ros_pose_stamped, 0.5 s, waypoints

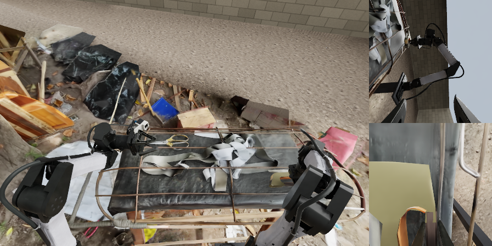R 255 -573 66, -2 -27 -96, -100 -1 2, 13. L 354 41 235, -10 -100 2, -7 3 100, 58. Camera -70 -59 830, 67 -3 -74, -2 -100 2
right_pose: {position: {x: 0.2547, y: -0.5728, z: 0.0656}, orientation: {x: 0.706, y: -0.695, z: 0.088, w: 0.103}}
right_gripper: {position: 0.0125}
left_pose: {position: {x: 0.3537, y: 0.0411, z: 0.2349}, orientation: {x: 0.697, y: -0.059, z: -0.009, w: 0.714}}
left_gripper: {position: 0.0584}

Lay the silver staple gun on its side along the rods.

right_pose: {position: {x: 0.2521, y: -0.5874, z: 0.0714}, orientation: {x: 0.680, y: -0.714, z: 0.110, w: 0.124}}
right_gripper: {position: 0.0000}
left_pose: {position: {x: 0.3538, y: 0.0410, z: 0.2347}, orientation: {x: 0.698, y: -0.058, z: -0.009, w: 0.714}}
left_gripper: {position: 0.0572}
